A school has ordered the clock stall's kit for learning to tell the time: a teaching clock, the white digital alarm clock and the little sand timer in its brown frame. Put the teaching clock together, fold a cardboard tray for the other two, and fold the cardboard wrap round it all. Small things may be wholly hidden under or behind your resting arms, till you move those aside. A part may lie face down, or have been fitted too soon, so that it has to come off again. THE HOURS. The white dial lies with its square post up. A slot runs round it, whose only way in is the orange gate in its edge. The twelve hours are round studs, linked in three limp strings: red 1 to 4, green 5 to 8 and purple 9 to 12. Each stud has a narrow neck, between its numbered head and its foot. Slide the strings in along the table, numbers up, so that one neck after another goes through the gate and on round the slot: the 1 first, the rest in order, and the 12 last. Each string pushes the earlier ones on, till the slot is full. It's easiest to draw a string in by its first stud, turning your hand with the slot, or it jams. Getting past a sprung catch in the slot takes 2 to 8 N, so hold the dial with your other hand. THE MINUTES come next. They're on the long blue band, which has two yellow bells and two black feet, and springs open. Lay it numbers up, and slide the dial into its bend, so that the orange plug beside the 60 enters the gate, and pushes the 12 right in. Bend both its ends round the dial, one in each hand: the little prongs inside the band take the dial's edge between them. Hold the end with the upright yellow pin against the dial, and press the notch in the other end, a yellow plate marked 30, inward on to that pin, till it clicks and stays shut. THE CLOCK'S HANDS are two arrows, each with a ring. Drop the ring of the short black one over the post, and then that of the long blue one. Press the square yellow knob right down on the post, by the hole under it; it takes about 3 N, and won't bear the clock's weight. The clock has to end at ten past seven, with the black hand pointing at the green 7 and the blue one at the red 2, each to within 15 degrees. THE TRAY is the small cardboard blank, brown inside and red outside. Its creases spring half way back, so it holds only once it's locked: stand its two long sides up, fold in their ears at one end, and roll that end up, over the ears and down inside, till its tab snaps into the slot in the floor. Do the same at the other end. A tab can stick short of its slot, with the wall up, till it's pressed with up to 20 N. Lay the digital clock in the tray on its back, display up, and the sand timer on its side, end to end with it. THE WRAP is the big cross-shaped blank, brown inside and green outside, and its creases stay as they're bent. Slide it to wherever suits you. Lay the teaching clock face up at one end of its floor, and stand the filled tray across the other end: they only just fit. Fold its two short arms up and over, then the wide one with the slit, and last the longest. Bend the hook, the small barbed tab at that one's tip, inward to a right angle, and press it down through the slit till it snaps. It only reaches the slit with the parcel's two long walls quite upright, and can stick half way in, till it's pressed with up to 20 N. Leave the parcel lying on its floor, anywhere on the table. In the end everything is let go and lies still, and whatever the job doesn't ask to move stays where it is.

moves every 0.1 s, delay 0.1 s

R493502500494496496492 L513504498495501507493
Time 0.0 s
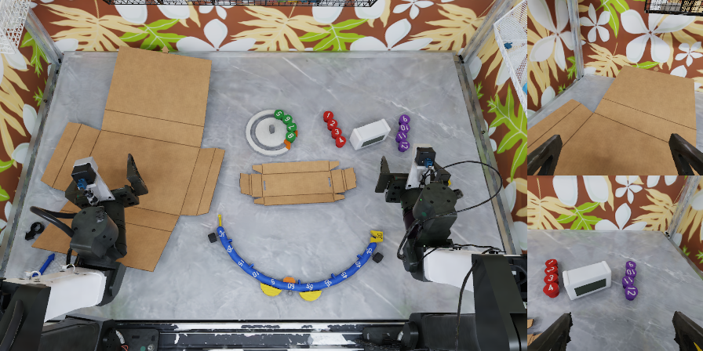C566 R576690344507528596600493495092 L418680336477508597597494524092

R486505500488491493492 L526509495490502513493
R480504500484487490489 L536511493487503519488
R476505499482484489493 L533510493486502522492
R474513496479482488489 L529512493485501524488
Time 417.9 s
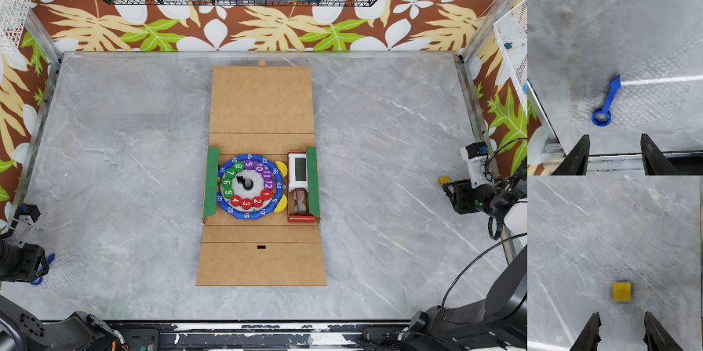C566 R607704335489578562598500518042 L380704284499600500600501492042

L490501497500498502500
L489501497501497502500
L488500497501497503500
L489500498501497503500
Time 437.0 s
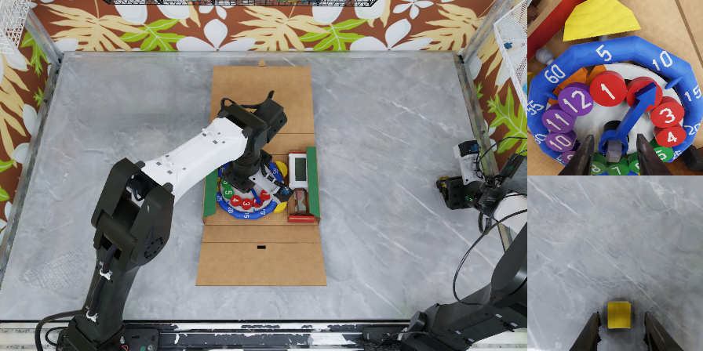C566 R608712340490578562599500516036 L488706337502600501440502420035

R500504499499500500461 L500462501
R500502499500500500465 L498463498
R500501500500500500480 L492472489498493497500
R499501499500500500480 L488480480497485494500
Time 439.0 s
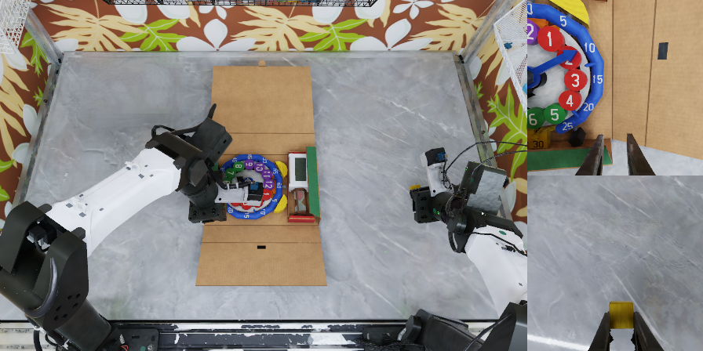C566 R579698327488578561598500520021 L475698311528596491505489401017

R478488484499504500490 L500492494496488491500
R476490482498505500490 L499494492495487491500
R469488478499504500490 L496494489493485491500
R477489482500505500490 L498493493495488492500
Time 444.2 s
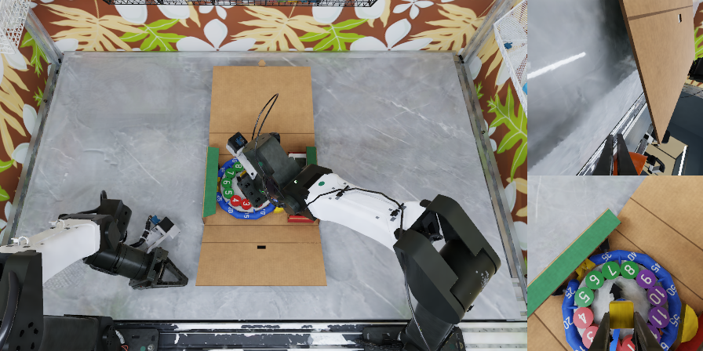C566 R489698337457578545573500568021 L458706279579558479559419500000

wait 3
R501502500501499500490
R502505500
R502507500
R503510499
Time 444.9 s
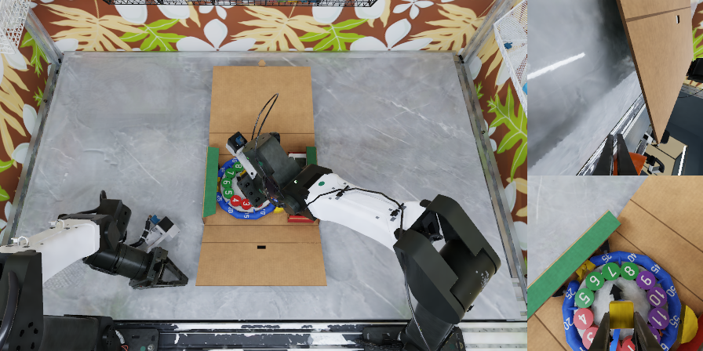C566 R488697337456577546573500568021 L458706279579558479559419500000

R504514498
R505516497
R505516497
R505515497
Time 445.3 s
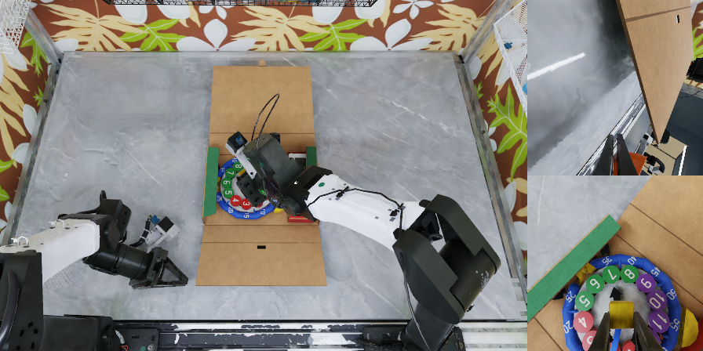C566 R488697337456576547573500568021 L458706279579558479559419499000

R505515497498499498490
R505516496498499498490
R506516496498499498490
R505514496498499498490
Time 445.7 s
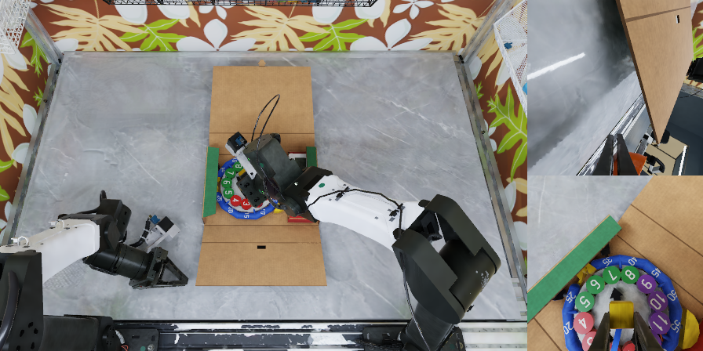C566 R488699337456576547572500569021 L458706279579558479559419499000

R503509498
R500504500
hold
hold
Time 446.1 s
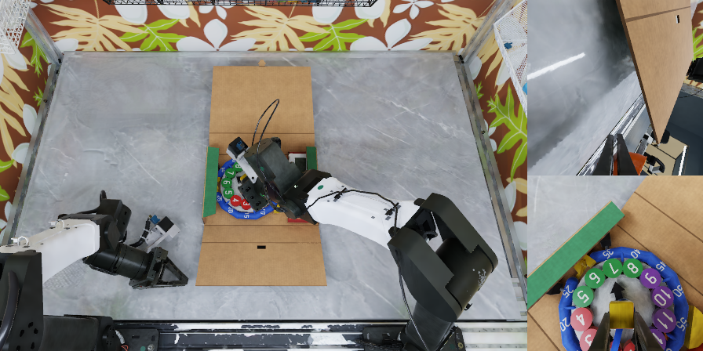C566 R488701336456577545572500570021 L458706279579558479559419499000

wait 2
R502501501
R503501502
R503501502
R503501501
R502501500
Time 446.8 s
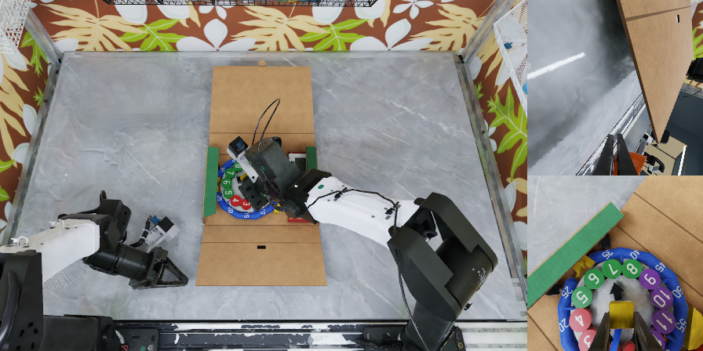C566 R489701337456577545572500570021 L458706279579558479559419500000

R502501500
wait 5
R500501500
R500502500
R500504500
R500505501
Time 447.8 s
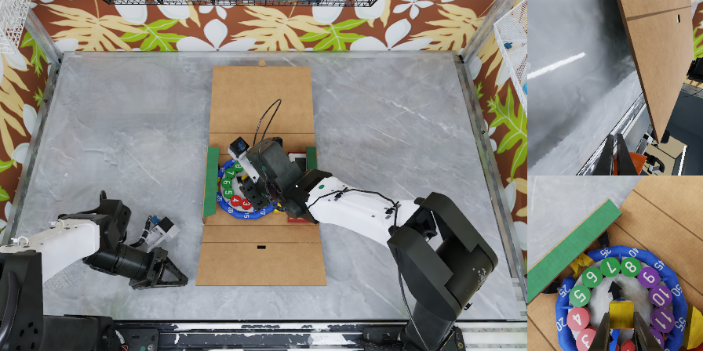C566 R489702336456578545572500570021 L458706279579558479559419500000

R500506501
R500507501
R499507501
R499508501
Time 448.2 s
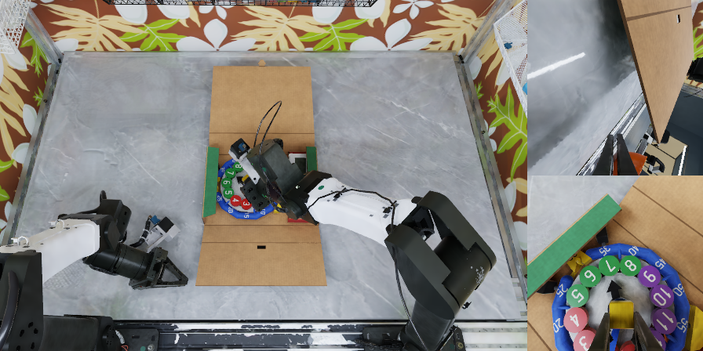C566 R489704336456578545572500570021 L458706279579558479559419500000

R499508501
R500509500
R500509500
R500508500
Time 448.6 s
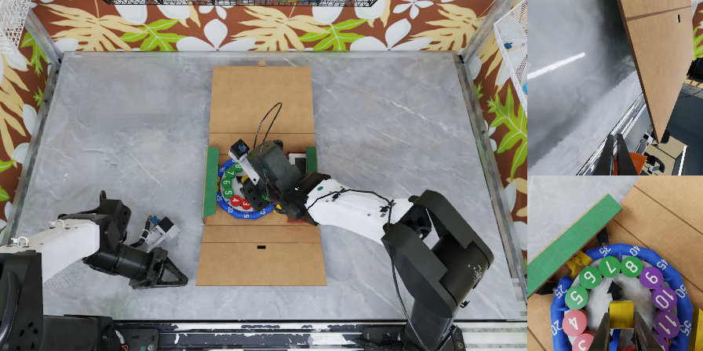C566 R489704337455577546572500570021 L458706279579558479559419500000

R501507500
R501506500
R501506500
R501506500
R501506499
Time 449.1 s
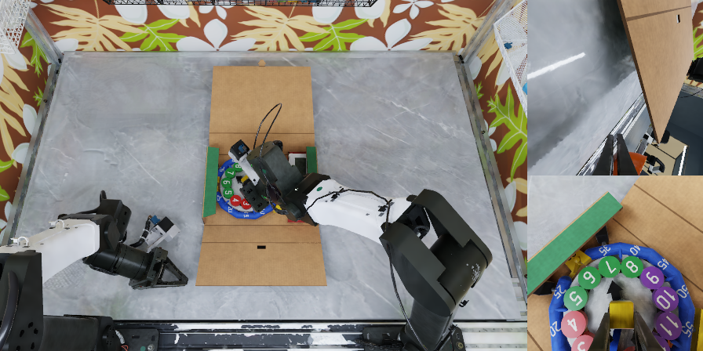C566 R489705337455577546572500570021 L458706279579558479559419500000

R501505499
R502505498
R502505498
R502505498
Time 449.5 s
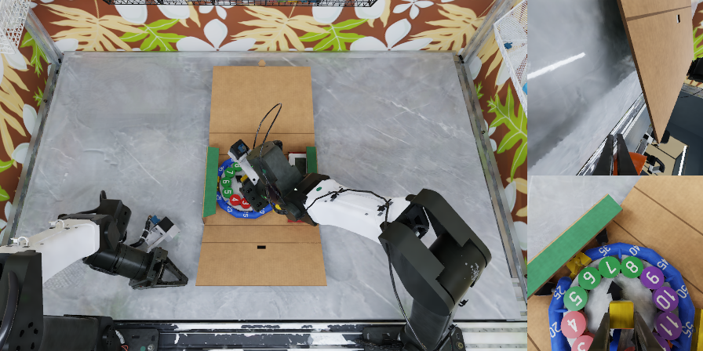C566 R488705337455576546572500570021 L458706279579558479559419500000

R502505498
R502505498
R501502499
R500500500
R500500500498500498514
R500500500498500498513
R501500499499500498512
R498490502
R496482505503500503500
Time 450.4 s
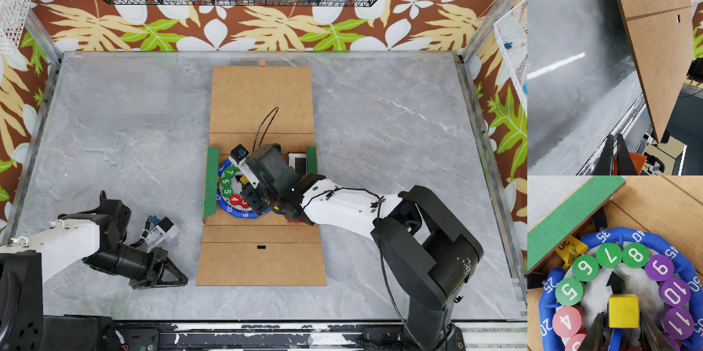C566 R490709336458580543571500570033 L458706279579558479559419500000

R496482505503500503500
R496483505503500503500
R496483505503500503500
R496479505503500503500
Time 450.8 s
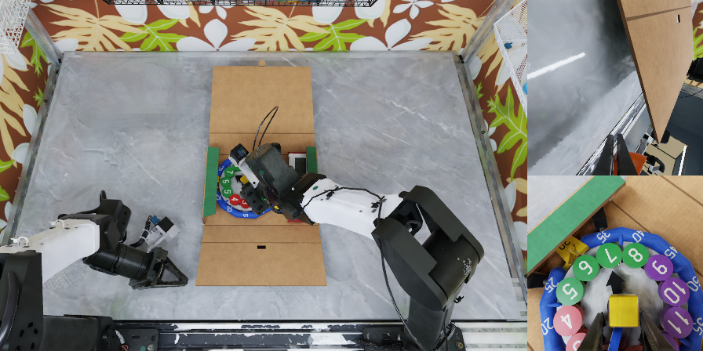C566 R489708336457580543571500570033 L458706279579558479559419500000

R497477504503500502500
R499474502
R500473500
R501475499
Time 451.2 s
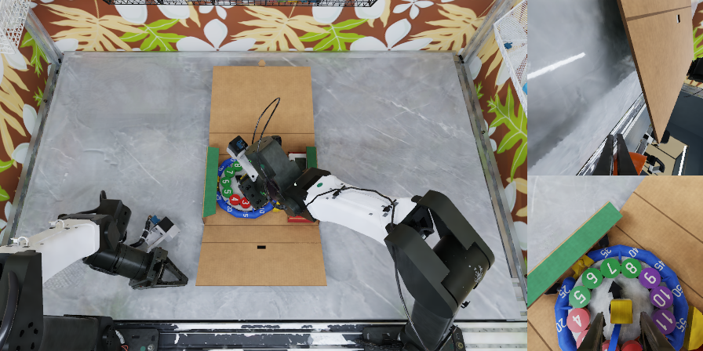C566 R488699337455577545571500570033 L458706279579558479559419500000

R501479498
R513479486492502503495
R523476474486503507495
R531479465482504510491
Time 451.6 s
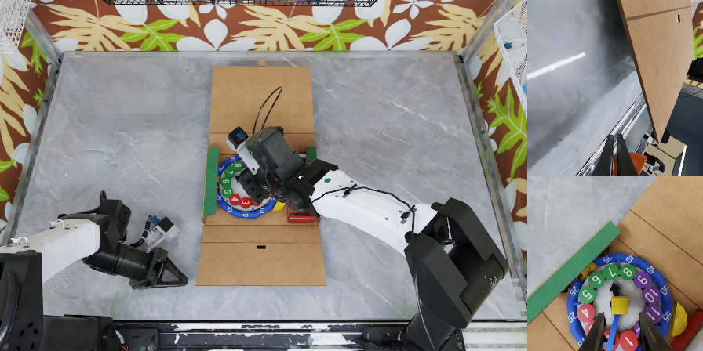C566 R491690336454577544572503569029 L458706279579558479559419500000

R533489459479504511494
R528504459479503509500
R526512458477502508494
R526511458477502508494
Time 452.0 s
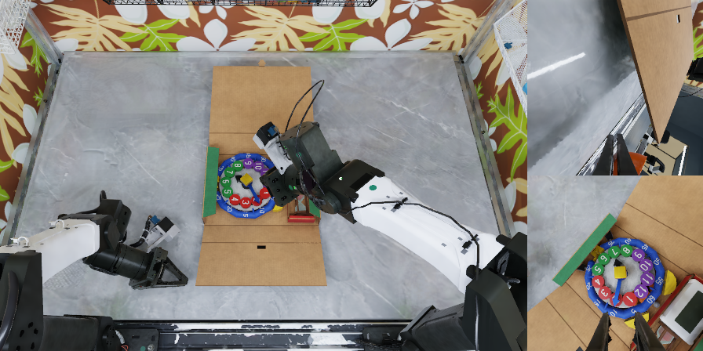C566 R502683326447577534574523563019 L458706279579558479559419500000

R525507461479502508500
R525505460480502509494
R525506458479501510494
R524509459479501509500
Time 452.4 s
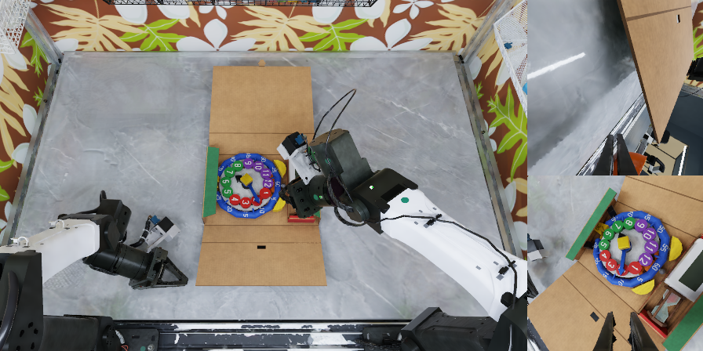C566 R512681317441577525574538555012 L458706279579558479559419500000

R524513458478501509495
R524516457477501509500
R523518458478501508500
R522521459477500509500
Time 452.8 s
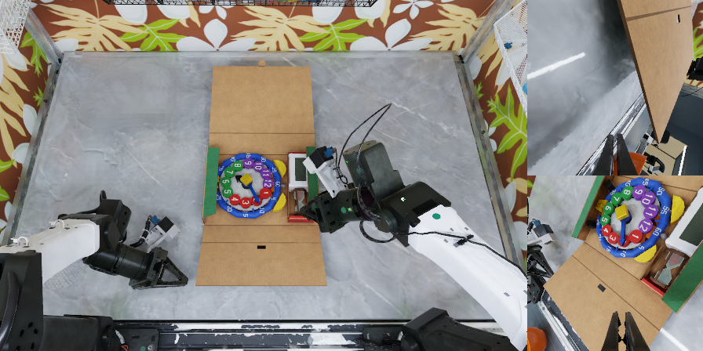C566 R521684308436575515573552545006 L458706279579558479559419500000

R521523458477500510500
R519524461479499509500
R519524459479498509493
R518522459479498510493
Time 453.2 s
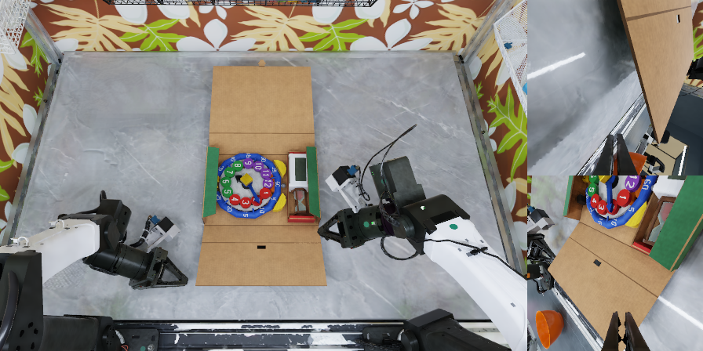C566 R529690300432573505570564531000 L458706279579558479559419500000

R518521461480499510500
R517522459479498510500
R515522459480498510500
R513521460480498510500
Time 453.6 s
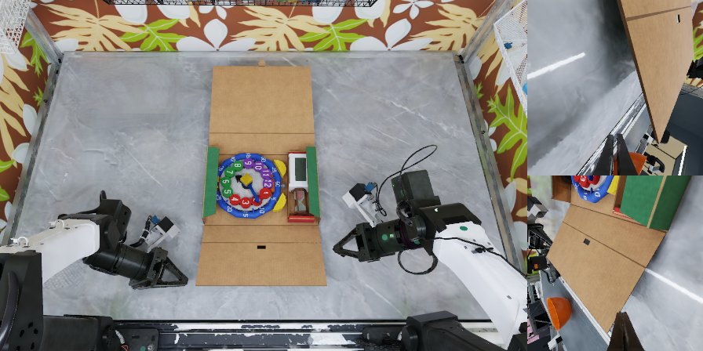C566 R537697292428569496567571519000 L458706279579558479559419500000

R508515465484497509500
R499512470486497509500
R493511474487498509500
R490511475486499508500
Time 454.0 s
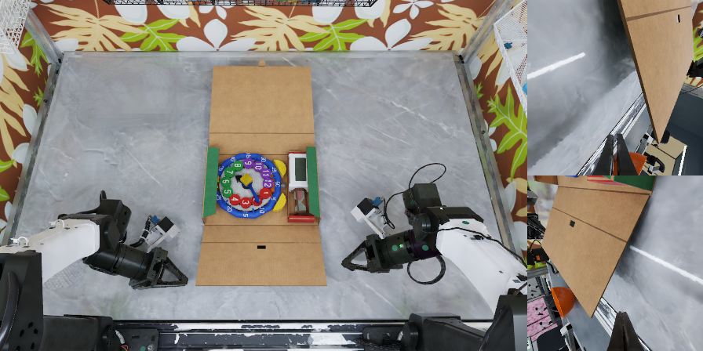C566 R539702287425565489564576513000 L458706279579558479559419500000

R490510480487500507500
R491508483489501507500
R492506485490501506500
R492506484490501506500
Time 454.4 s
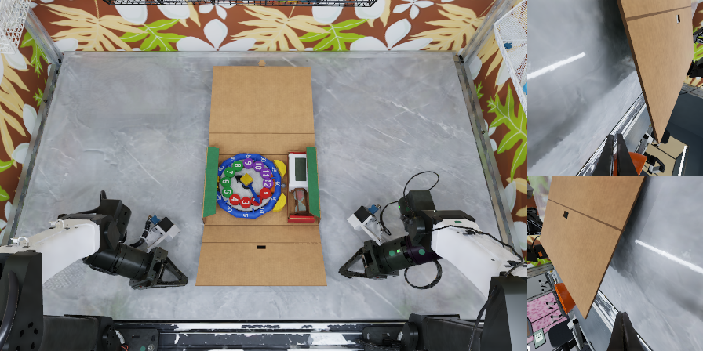C566 R538704285424563486563577510000 L458706279579558479559419500000

R492506484489501506500
R492507483488501506500
R493505483488501505500
R493503485490501505500
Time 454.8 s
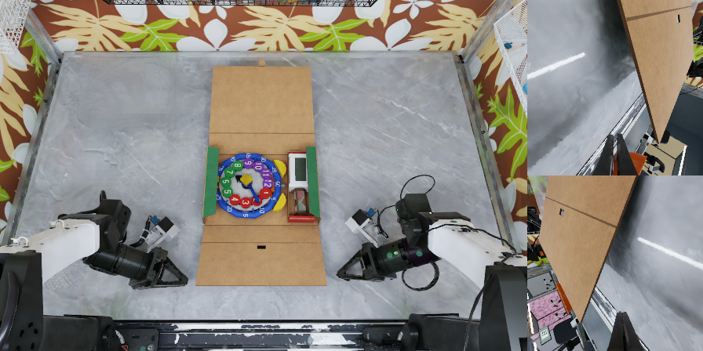C566 R537706284423561484561579507000 L458706279579558479559419500000

R494501486491501504500
R495501486491501504500
R495500486491501504500
R495500486491501504500
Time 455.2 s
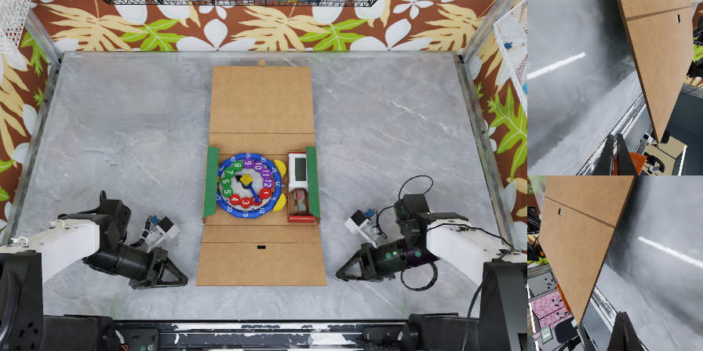C566 R537706283422560483560580505000 L458706279579558479559419500000

R496500488492501503500
R497499492495501502500
R499499495497501501500
R500499497
